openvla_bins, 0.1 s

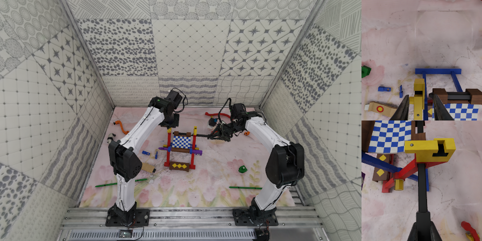R 176 88 856, -69 40 61, 11 -77 63, 16. L -58 20 841, 4 30 95, 99 8 -6, 33. Camera 881, 0 -64 -77

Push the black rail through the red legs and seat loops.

128 128 128 128 128 128 0 128 129 130 128 129 129 93
